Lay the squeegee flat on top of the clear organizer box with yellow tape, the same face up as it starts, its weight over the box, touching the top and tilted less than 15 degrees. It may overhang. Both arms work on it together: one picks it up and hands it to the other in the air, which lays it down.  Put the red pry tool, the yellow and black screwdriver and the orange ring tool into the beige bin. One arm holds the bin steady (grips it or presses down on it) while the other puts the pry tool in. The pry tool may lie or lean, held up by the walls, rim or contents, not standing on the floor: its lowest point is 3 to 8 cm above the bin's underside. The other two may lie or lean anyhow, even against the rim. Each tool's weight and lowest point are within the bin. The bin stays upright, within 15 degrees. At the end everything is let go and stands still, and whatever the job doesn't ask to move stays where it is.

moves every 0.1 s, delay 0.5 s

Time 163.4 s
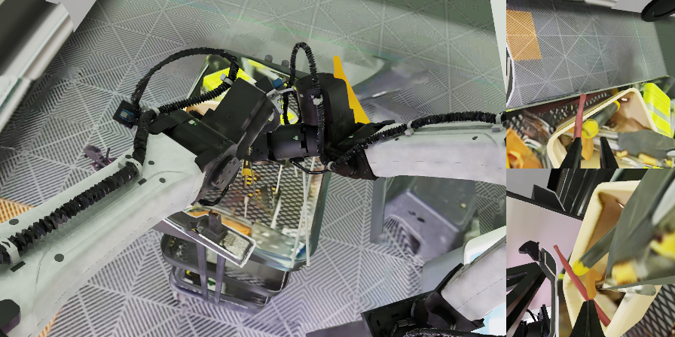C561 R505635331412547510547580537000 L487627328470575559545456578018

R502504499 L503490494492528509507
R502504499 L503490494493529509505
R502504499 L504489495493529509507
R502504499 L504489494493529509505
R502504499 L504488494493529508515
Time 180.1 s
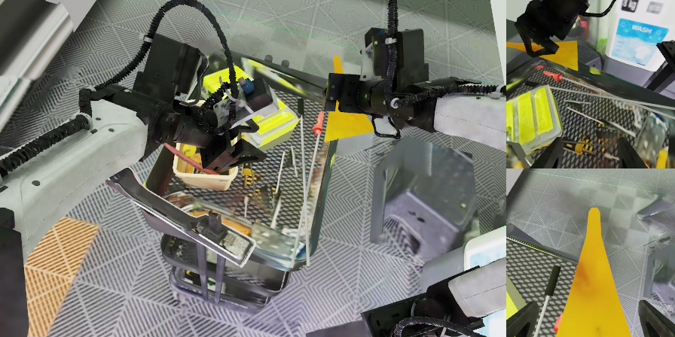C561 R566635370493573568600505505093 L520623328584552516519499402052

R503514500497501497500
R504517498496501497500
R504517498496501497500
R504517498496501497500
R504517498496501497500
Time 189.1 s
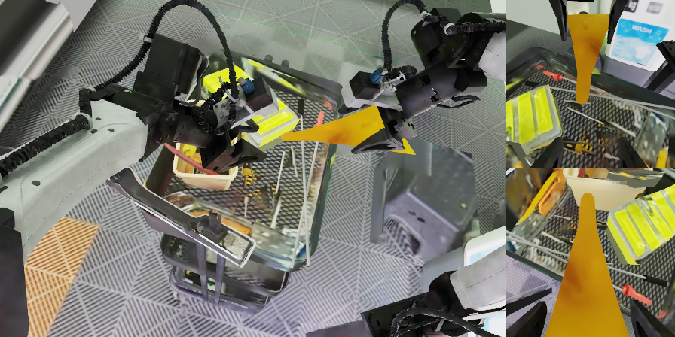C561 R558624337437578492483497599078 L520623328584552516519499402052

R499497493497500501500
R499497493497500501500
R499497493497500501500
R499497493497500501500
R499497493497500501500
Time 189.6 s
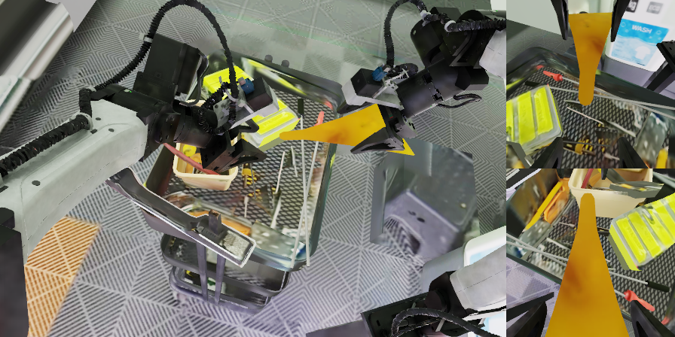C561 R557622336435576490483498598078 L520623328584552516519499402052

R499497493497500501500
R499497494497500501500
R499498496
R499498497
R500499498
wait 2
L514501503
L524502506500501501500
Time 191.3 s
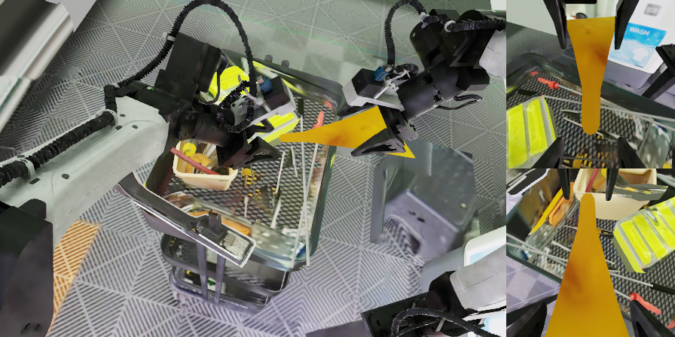C561 R557622334435575488483501598078 L527623329585551513516498401048

L513502506501498502500
L510501505502498502500
L510501505502498502500
L509502504502498502500
L508502505502498502500
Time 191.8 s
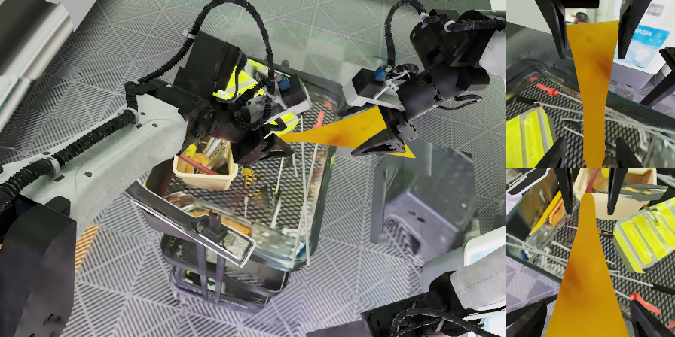C561 R557622334435575488482501598078 L532623331584552513517498401046

L506502504501498502500
L505502504502498502500
L504501504502498502500
L504502503501498502500
L504502503
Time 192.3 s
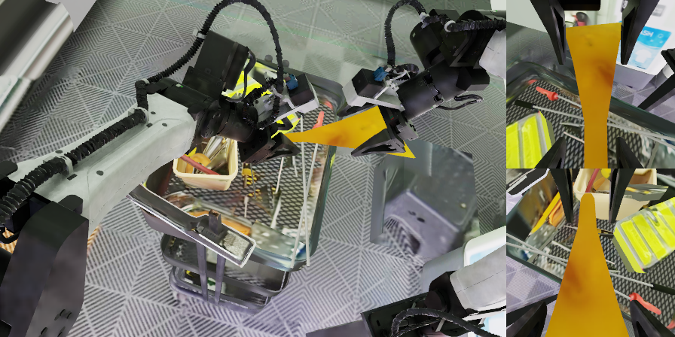C561 R557622334435575488482501598078 L535624331584552513517498401046

L504502503
L504502503
L504502502
L503502501
L503502501
L502502501
L503501501
L503501501
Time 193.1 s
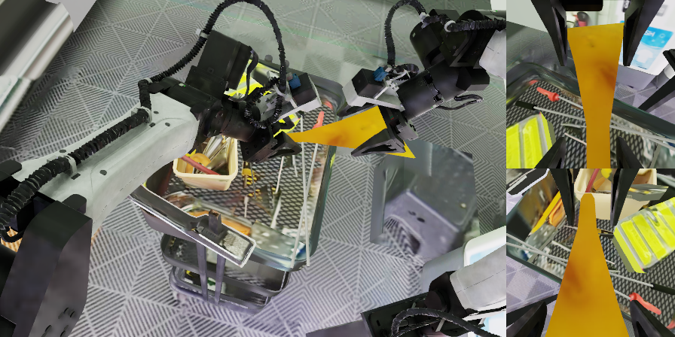C561 R557622334435575488482501598078 L535624332584553514517499402046

L503502501
L502501501
L502501501
L502501501
L502501501
L502502501
L502501501
L502501501
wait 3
L502500499
L502500497
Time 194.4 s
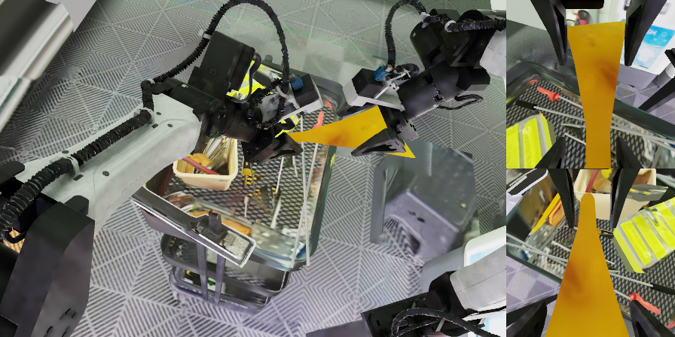C561 R557622334435575488482501598078 L536624332583554515518499402046

L501500497501500500460
L500500497501500500460
L499500500501499500473
L498500500501500500473
L498500500501500500473
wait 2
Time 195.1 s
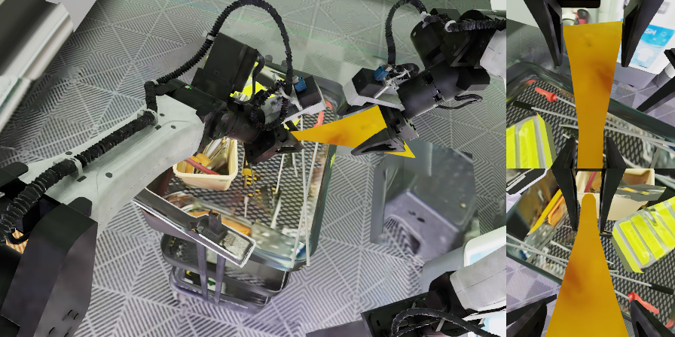C561 R557622334435575488483500598077 L537624331583554514518499402028

R500500499499500500516
R500500499499500500516
R500500500500500500510
hold
R500500503
R500500503 L500498499
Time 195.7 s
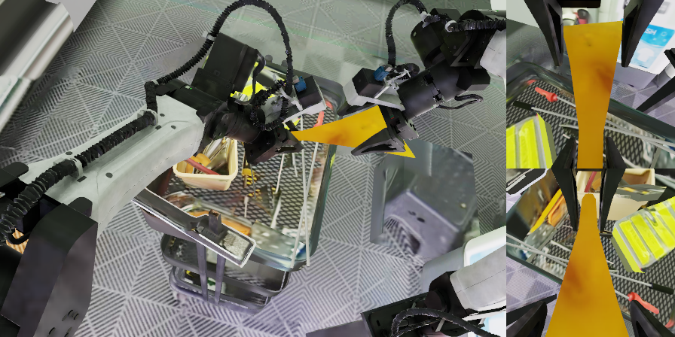C561 R557622334435575488483500598080 L537624332583554514518499402027

R503490504505500501500 L501496499
R507479505509500503500 L501496500
R510470506512500505500 L500495500
R513465509514500506500 L500495500
R524471508512508502500 L500496501501492499490
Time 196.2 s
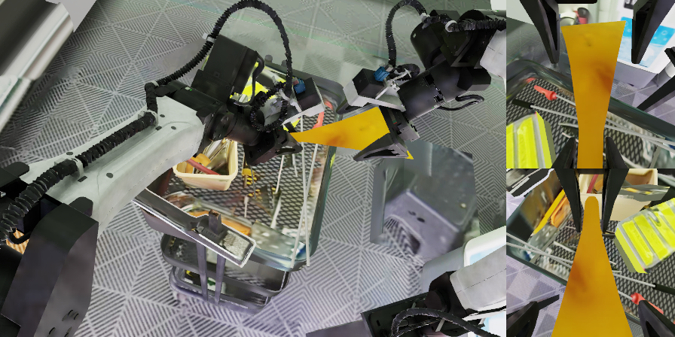C561 R557621333435574487483502598093 L537625331582555514518498402027

R533478505509515498500 L499497502501484499490
R527487503505513497500 L499493502501485499490
R531495499501517494500 L502480506504482498490
R537502499498521492500 L503471511507479496490
R533504501498519492500 L501472510507482496490
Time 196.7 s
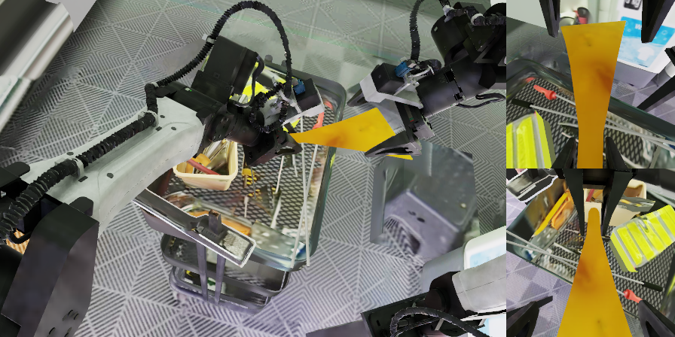C561 R561613333431572495484492598093 L536626331582555515519498402027

R537501502499520491500 L501475511506480496490
R540501501499522491500 L500477513505477496490
R536504502498519492500 L499479510504480497490
R539502500498521491500 L499477510505478497490
R541501500498522491500 L498475512506476496490
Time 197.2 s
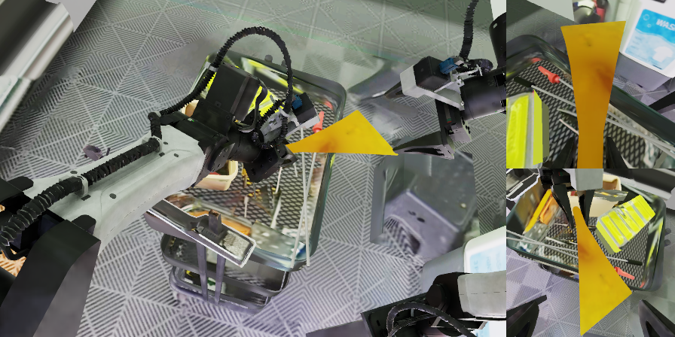C561 R571607331433573512502486599093 L535632330576559528536497407027

R536503501498520492500 L497475511506480496490
R539502500499521491500 L497475511506478496490
R543501499498523491500 L496475512506475496490
R538502501498520492500 L496475510506479496490
R526503503498513494500 L496475510506478496490
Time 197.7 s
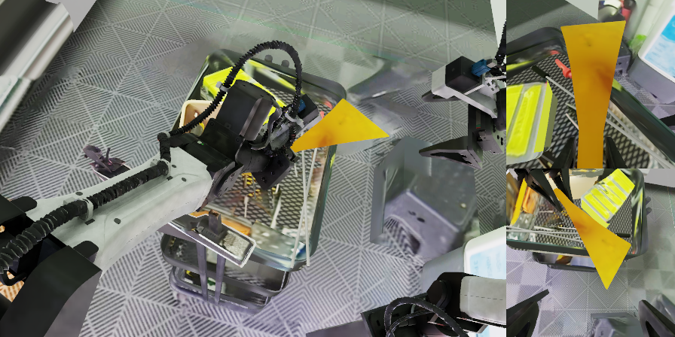C561 R583605330442577526522484596093 L535632330567560544556498417027

R514505505498507495500 L494476512506475496490
R511505506499505496500 L493476512506471496490
R511504506499505496500 L494477511506469496490
R511504506499505496500 L493477511506468496490
R511504507499505496500 L492479513505467496490
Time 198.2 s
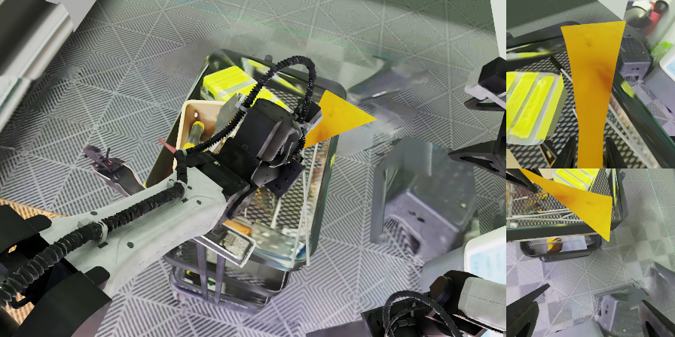C561 R595603327455580539543482588093 L536633331554561558574500432027

R511504507499504496500 L489484514504466497490
R511504507499504496500 L486495513503466499490
R510504507499504496500 L480513509501468501490
R511504507500504496500 L475524506500470502490
R511504507500504496500 L474526505500474502490
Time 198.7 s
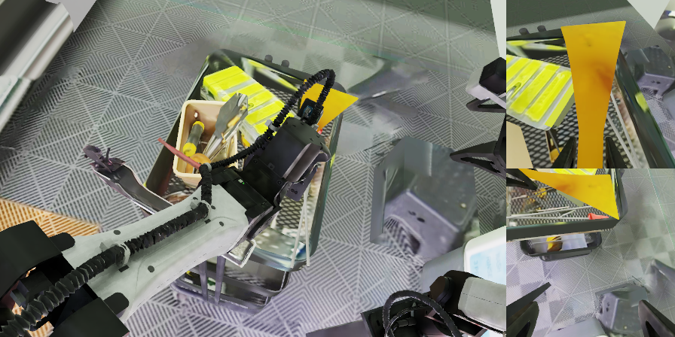C561 R595604327455581538544483588093 L536630331534558574590501457027

R511504507500504496500 L476521505502478502490
R511504507500504496500 L481514504503482501490
R511504507500504496500 L485511503503487501490
R510503507500504496500 L487512502502491502490
R508503507500503497500 L488513501502493502490
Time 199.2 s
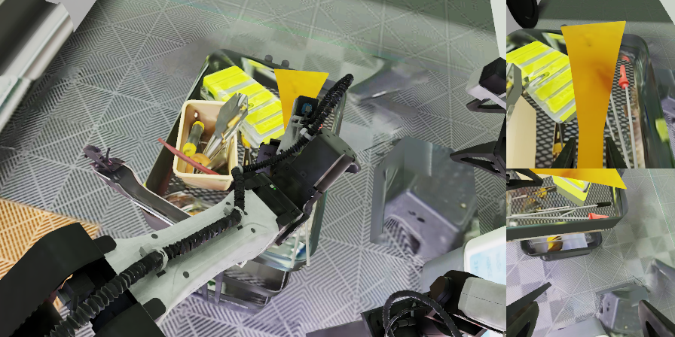C561 R595604327455581538544483588093 L532634333510557581599500487027

R505502506 L490512501502494502490
R504501506 L491510503502495502490
R504501507 L491509504503495502490
R503500507 L491510504503495501490
R503500507 L491511503502495502490
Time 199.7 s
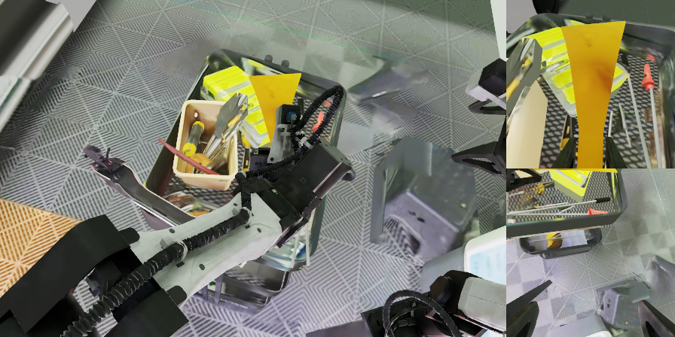C561 R596604327457582538545483587093 L528638334502557582600500498027

R503500507 L492508503502496502490
R503500507 L493505504503496502490
R503500507 L493503504503496501490
R503500506 L494502504503496501490
R502500505 L493502504502496502490
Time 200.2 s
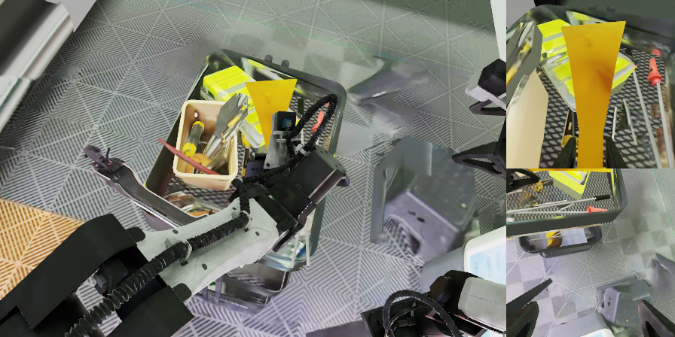C561 R597605327458583538546484587093 L527641333501557582600500499027

R501500503 L493502504502496502490
R501500502 L493502504502496502490
R501500502 L493502504502496502490
L493502504502496502490
L493502504502496502490
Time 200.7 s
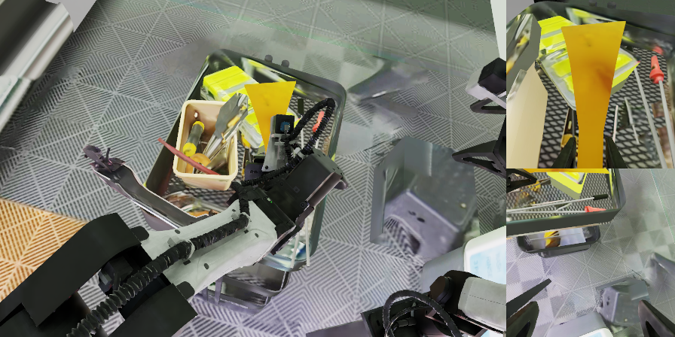C561 R597605328459583538546483587093 L527643333501557582600500499027

L493502504502496502490
L494502503502496502490
L495502503501496502490
L496500502
L498500502
L498500501
L499499501
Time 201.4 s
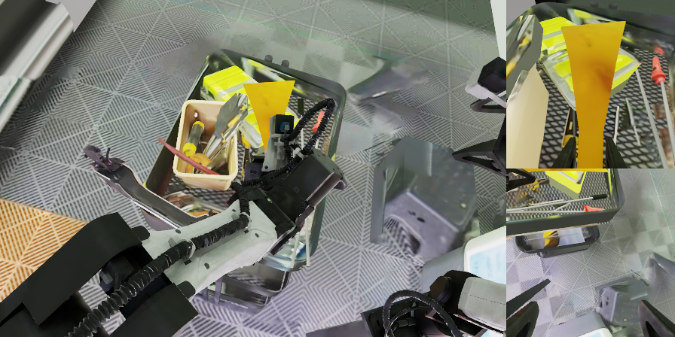C561 R598605328459583539546482587093 L526643333499556583600501500027

hold
hold
hold
hold
hold
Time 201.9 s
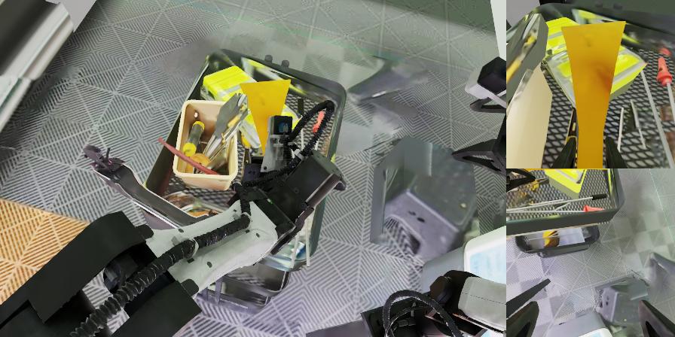C561 R598605328459583539546482587093 L526643333497555583600502502027

hold
hold
hold
hold
hold
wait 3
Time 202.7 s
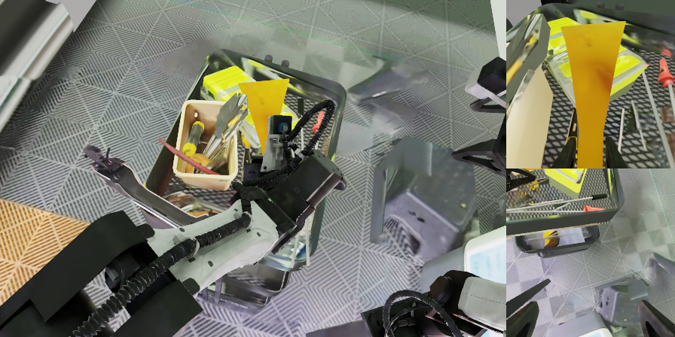C561 R598605328459583539546482587093 L526643333497555583600502503027

L500502500
L500503500
L500504500
L500506500
L500506500500501500514
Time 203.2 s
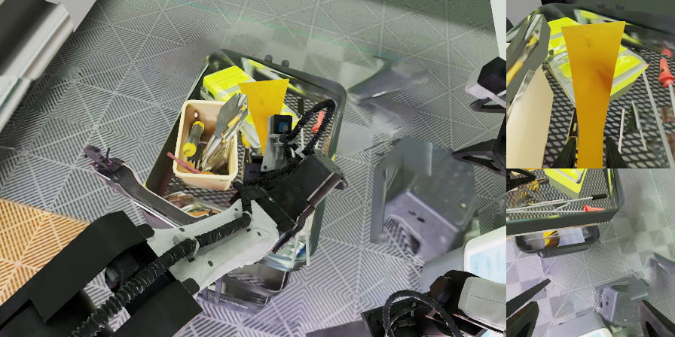C561 R598605328459583539546482587093 L525643333496556583600502503027

L500506500
L500505500
L500505500500501499491
L500504500500501499490
L500504500500501499495
L500505500
L500504500
L501504500
L500504500500501499517
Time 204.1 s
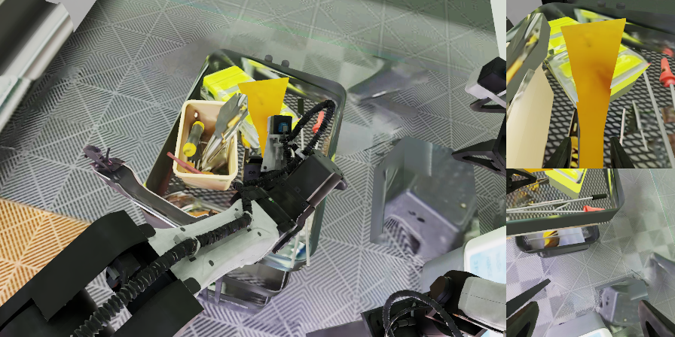C561 R598605328459583539546482587093 L525643333496556583600502503034

L500505500500501499517
L500504500500501499509
L500505500
L501505500
L500505500
L501493494
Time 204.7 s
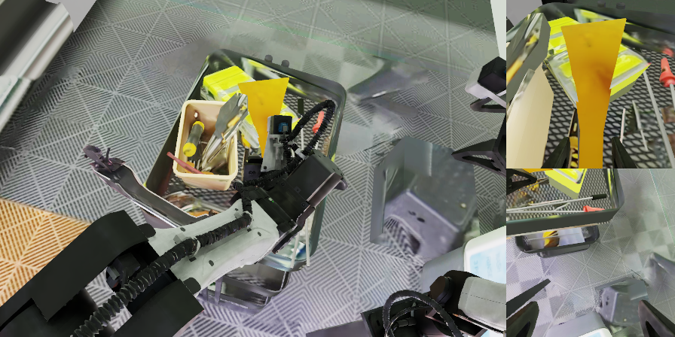C561 R598605328459583539546482587093 L525643333496556583600502503043

L501481487
L501470482
L500458478
L502444479
L502438483
L497439488500501499500
L491442489497501499500
L478455484491502500500
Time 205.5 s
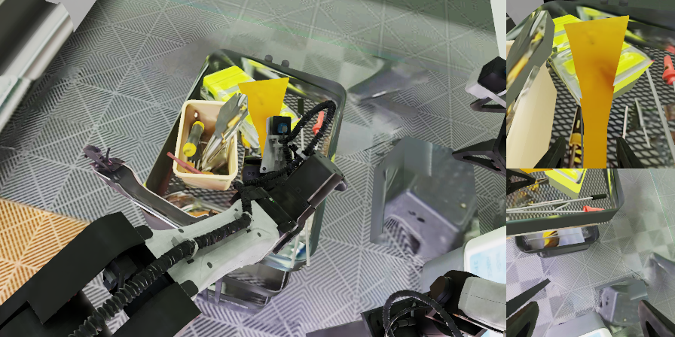C561 R598605328459583539546482587093 L525642332495557582600504504047

L468466481485503500500
L459478478480504500500
L456486477476505499500
L469492477480506498500
L474494474480507498500
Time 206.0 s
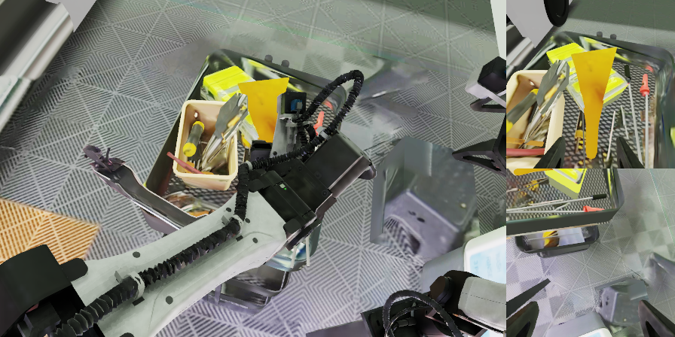C561 R598605328459583539546482587093 L525622329496556583600502504047

L477494473480508497500
L477491475481508497500
L483489479486508497500
L487489480488508497500
L491490480489508497500
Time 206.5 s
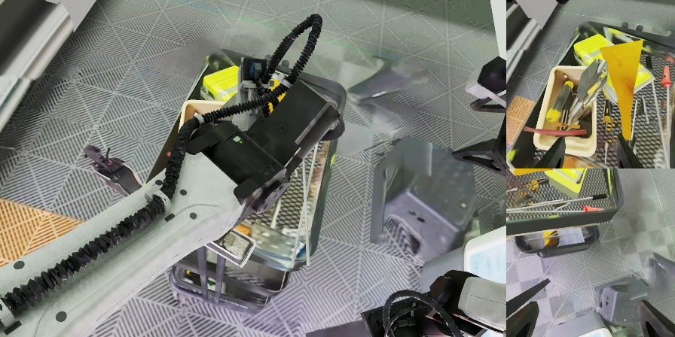C561 R598605328459583539546482587093 L510615326493571571600504505047

L490490481490508497500
L491489483491507497500
L493488483492507497500
L495487484493507496500
L495488485494507496500
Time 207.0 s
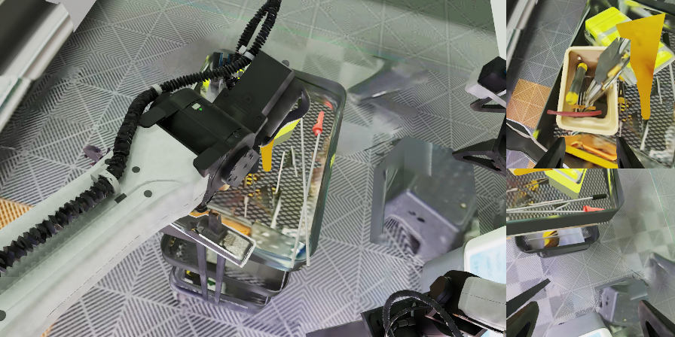C561 R598605328459583539546482587093 L501615322495582557600504503047

L494489485494507496500
L496488486495506496500
L499487487496506496500
L502487488498506496500
L503488488498506496500
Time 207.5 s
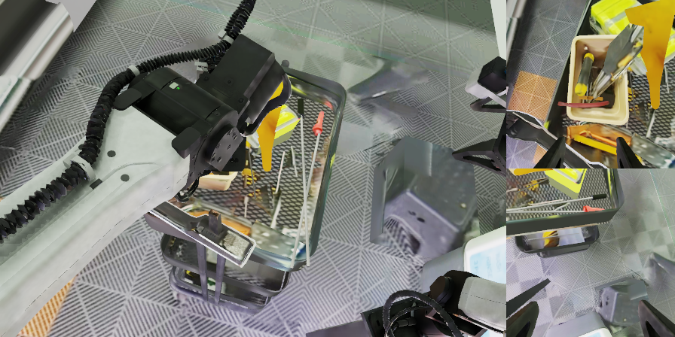C561 R598605328459583539546482587093 L497614320495587550600505501047

L503489489499505496500
L503489489499505496500
L503489489499505496500
L503489489499505496500
L503489490499505496500
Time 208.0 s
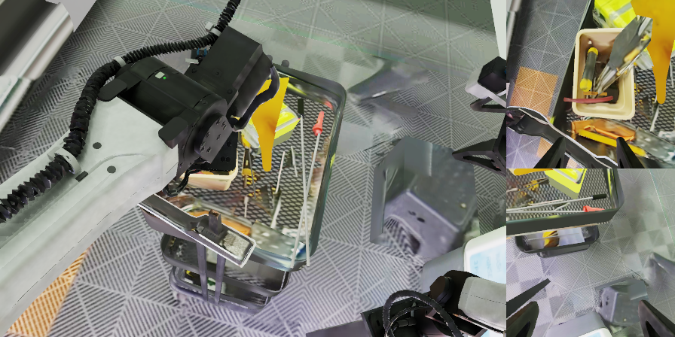C561 R598605328459583539546482587093 L494614319496589546600505500047

L503489490499505496500
L503489489499505496500
L503489489499505496500
L503489490499505496500
L503489490499505496500
L503489489499505496500
L503489489499505496500
L503489490499505496500
L503489490499505496500
L503489490499505496500
L503489489499505496500
L503489489499505496500
L502490491499504497500
L502494492499504497500
L502495493499504498500
L502495494499503498500
L502495494499503498500
L500497495499511499500
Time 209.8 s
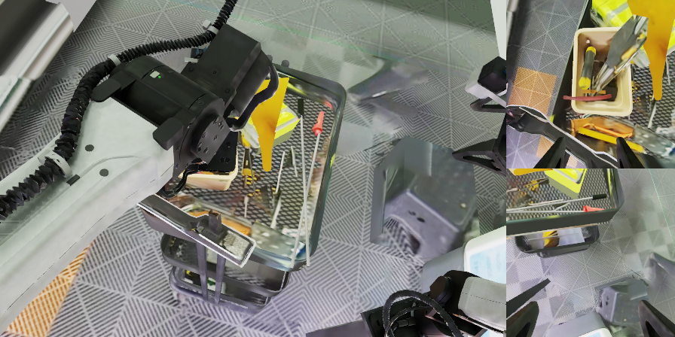C561 R598605328459583539546482587093 L495613318498589546600503499047

L499500497499519501500
L497502498499526502500
L498504499500530503500
L501505500500532502495
L504505501501533502495
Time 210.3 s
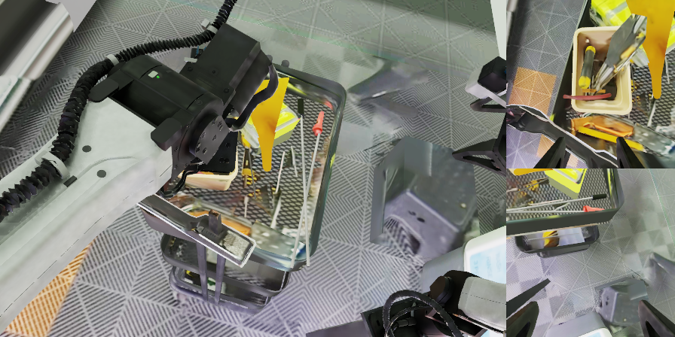C561 R598605328459583539546482587093 L495613318498589545600503498047

R485502499499502504495 L505504501501531501495
R470505498498504508495 L506503501502529500500
R458508498497505512492 L506502500502527500500
R452509495497507514492 L506502500502526500500
R452508498497509516492 L506502499502526500500
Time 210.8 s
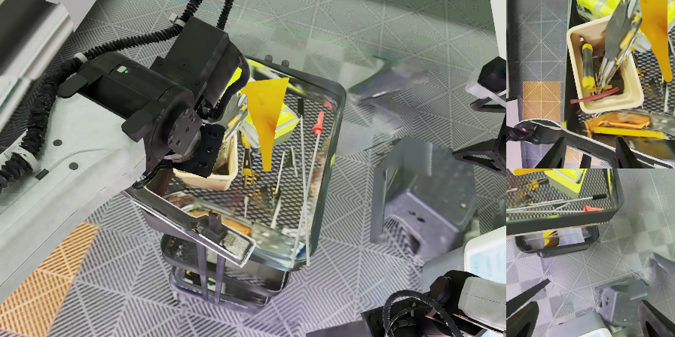C561 R598605328459583539546482587093 L491615318504590542596509473044

R452507499498510517492 L506503499501525499500
R452506501498511517492 L506505499501525499500
R452505502498511518492 L506506499500524500500
R453503504498511518492 L506508500500524500500
R454503505498512518492 L506509500499524500494
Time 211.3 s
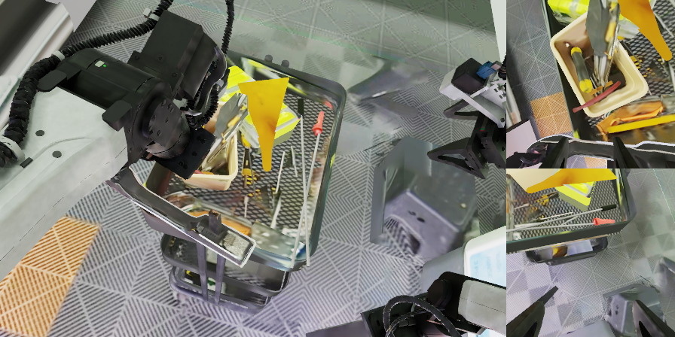C561 R586608327454581537549489587081 L489617320511591540584513447041

R454503505498512517492 L506511500499525500494
R455503506499512516492 L506512501498525500500
R457502508500513516492 L507512501498525500490
R457502509500513516492 L507510500498525500490
R458500510501514517492 L506510498497524500495
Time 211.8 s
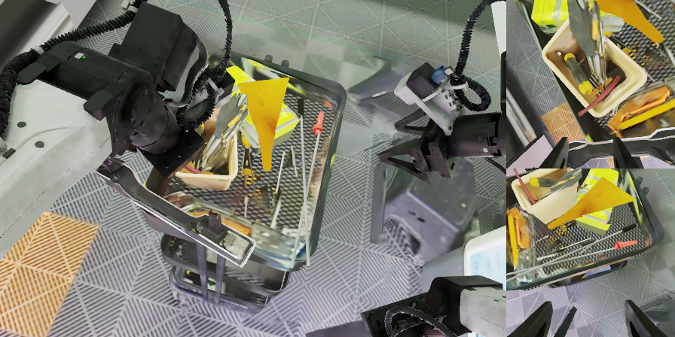C561 R565612325442573536556504583064 L488617321518591537566517427039

R456498511501514517492 L506510497497524500500
R456498511501514517492 L505511496496524501500
R455499512501513517492 L505512495496524501500
R456501512500514518492 L505512494495524501500
R455500512500514518492 L504512494495524500500
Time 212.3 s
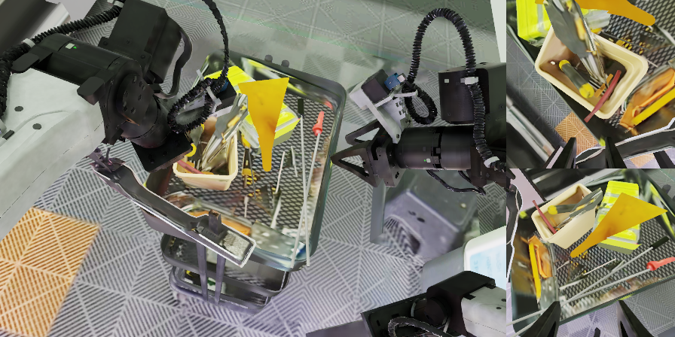C561 R549616323435567535560517579050 L486619323521592533548520415027

R455498512501514519492 L504512494495524500500
R455496511502513520492 L504512493495524500500
R458495511502513519492 L505512492495523500500
R463492510502512518492 L505512492495521499500
R469489510503511517492 L505511491494519499500
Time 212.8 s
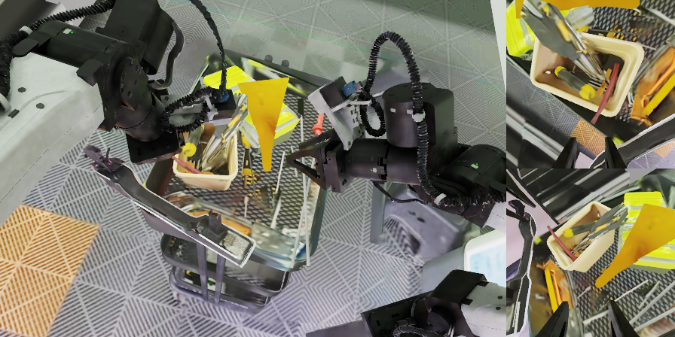C561 R531620322429559538563529572035 L485620325524593528526522406026

R479492509503510515492 L505511492494517498500
R486495508503508513492 L506510491494515498500
R491499507503507510493 L506510490494514498500
R493502504503505508494 L506510490494512498500
R494502502503504507495 L506510491494511497500
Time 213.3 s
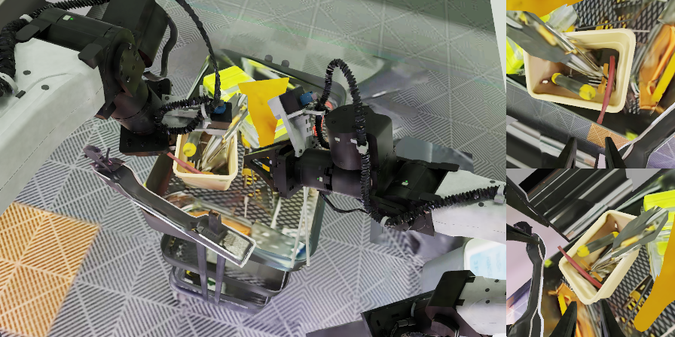C561 R514624322425550543564540565020 L484622326525594523503523403026

R495501501503504507495 L505510491494510497500
R496502501502504507500 L505510491493509497500
R496502501502503506500 L506509491493509497500
R497501501502503506500 L507509491493508496500
R498498501503503505500 L507509490493506496500
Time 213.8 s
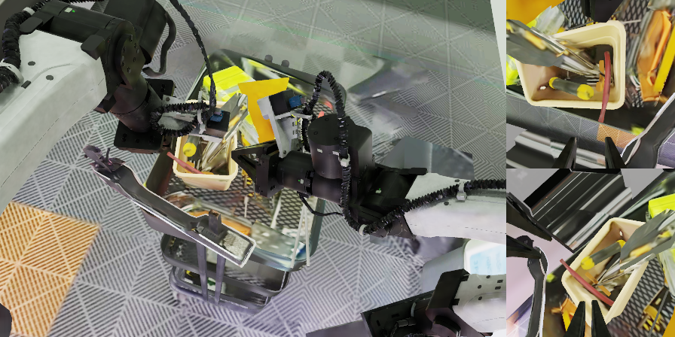C561 R509627324424544547564545562002 L484623327524595519488523403026

R499497500503503505500 L506509489493505496500
R500496500502503504500 L507508490494504495500
R500498499502503504500 L507508490494503495500
R501498499502502503500 L507508490494503495500
R501498499502502503500 L507508490494503495500
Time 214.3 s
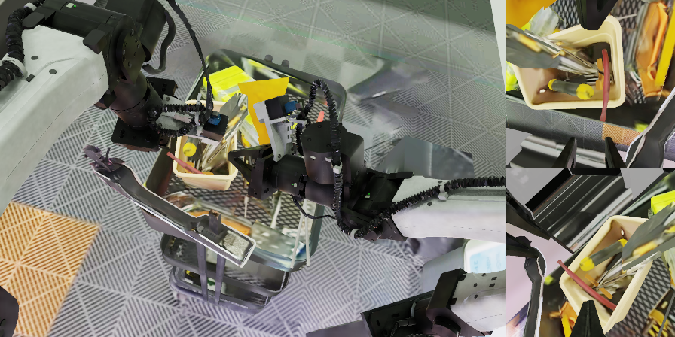C561 R507629324423543548564547561000 L483623327524595517482522404026

R501499499501502503500 L507508490494503495500
R501499499501502503500 L507508490494503496500
R501499499502502503500 L507508490494503496500
R501499499502502503500 L506508491494503496500
R501499499501502503500 L505508491494502496500
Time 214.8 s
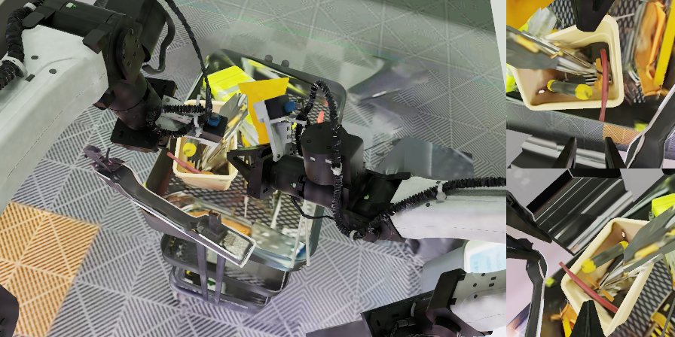C561 R507628325423541548564547561000 L483624327524596517481522404026

R501499499501502503500 L505508491494502497500
R501499499502502503500 L504508491494502497500
R501499499502502503500 L505508491494502497500
R501499499502502503500 L505508491494502497500
R501499499502502503500 L504508492494502497500
R501499499502502503500 L504508492495502497500
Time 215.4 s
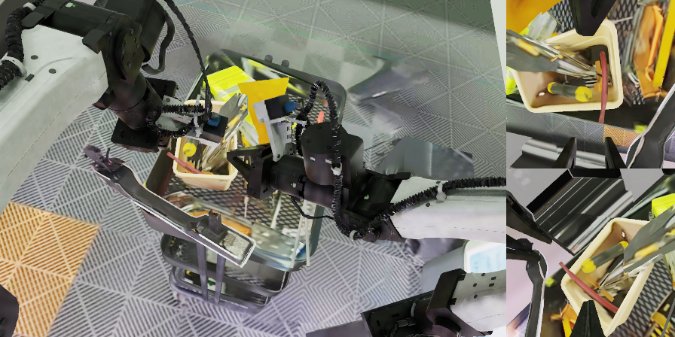C561 R507628325423541548564547561000 L484623327526595516480522404026

R500498500501502503500 L505508492495502497500
R500496501501502503500 L505508492495502497500
R499496502 L505508492495502497500
R500497501 L505508492495502497500
L505508492495502497500
L505508492495502497500
L504508493495501498500
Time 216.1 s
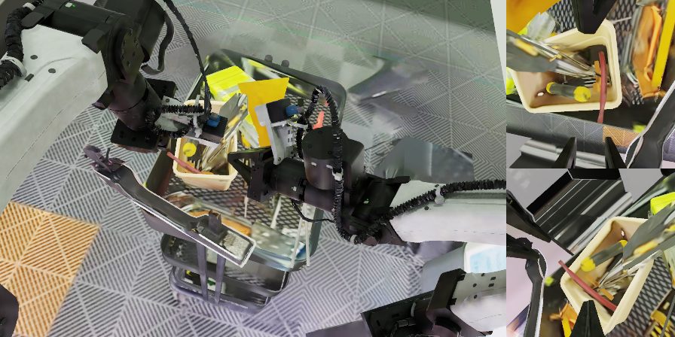C561 R507629324423540549564547561000 L484624327526595516480521404026

L502508493495501499500
L501507494496501500500
L500504495
L500503496
L500503497
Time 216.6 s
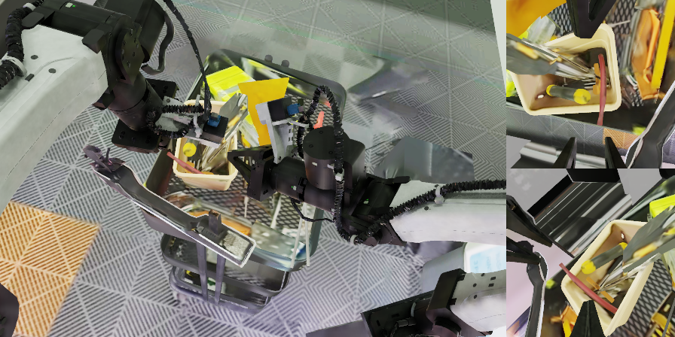C561 R507628325423539550564547561000 L485624326528595514479521404026

L500503497
L500503497
R500504500499500499500 L500506498
R500509500499500498500 L499509499497500500500
R500512500498500497500 L498513499496500500500
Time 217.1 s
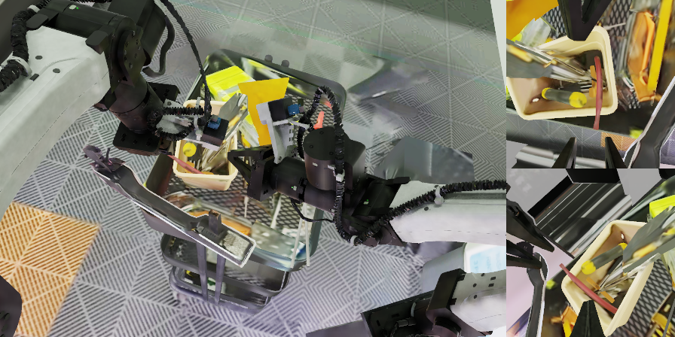C561 R507628325423539551564548561000 L485625326528595512479519404026

R500515500498500496500 L498515500496500501500
R500514500498500497500 L498514500496500501500
R500512499498500497500 L498512501497500501500
R500509500 L498509501
R500507500 L498506501
R501508500499500498500 L499503500
R501508500 L500502500
R501508500498500498500 L500502500
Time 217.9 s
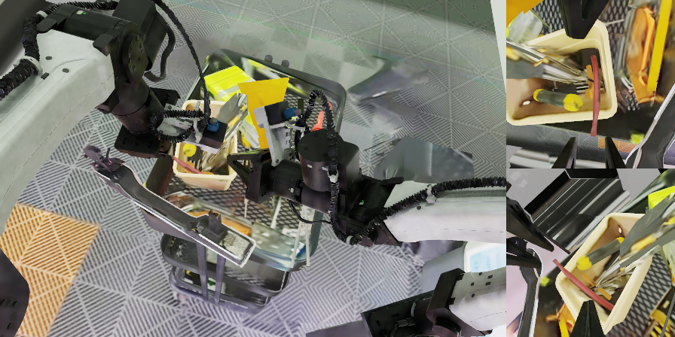C561 R507632324424542550565547560000 L484629326528596509479515403026

R500508500 L500502500
R500508500498500498500 L500502500
R500507500 L500502500
R500505500 L500502500
R500503500 L500502500
